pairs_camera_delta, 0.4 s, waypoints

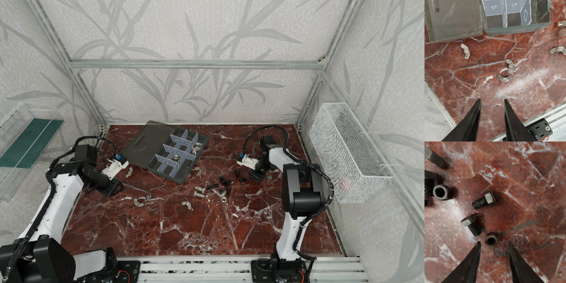R 190 161 986, -24 49 84, 49 -68 54, 41. L -369 175 811, 19 35 92, 86 39 -32, 34. Camera 888, 0 -64 -77

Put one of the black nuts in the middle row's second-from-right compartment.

R: position x=-3 y=+9 z=+7 rotation rx=-1.4 ry=+0.1 rz=-0.7 grip=+1 | L: position x=+0 y=+0 z=+0 rotation rx=+0.1 ry=+0.0 rz=+0.1
